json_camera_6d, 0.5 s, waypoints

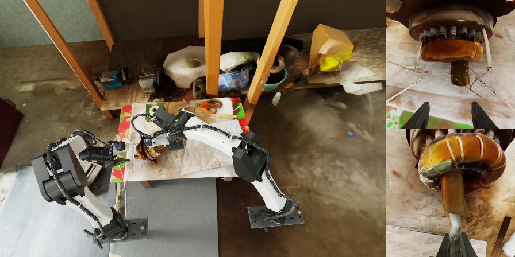R -97 65 905, -23 34 91, -22 -93 29, 13. L -299 119 939, 73 13 68, 21 90 -39, 51. Camera 904, -3 -50 -87
{"right": {"position": [-0.097, 0.065, 0.905], "rotation": [-0.946, 0.135, -0.294, -0.224, -0.931, 0.290], "gripper": 0.013}, "left": {"position": [-0.299, 0.119, 0.939], "rotation": [0.655, -0.425, -0.625, 0.209, 0.897, -0.390], "gripper": 0.051}}

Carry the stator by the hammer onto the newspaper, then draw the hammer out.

{"right": {"position": [-0.117, 0.062, 0.912], "rotation": [-0.943, 0.129, -0.307, -0.209, -0.948, 0.242], "gripper": 0.000}, "left": {"position": [-0.286, 0.121, 0.948], "rotation": [0.612, -0.431, -0.663, 0.213, 0.897, -0.386], "gripper": 0.051}}
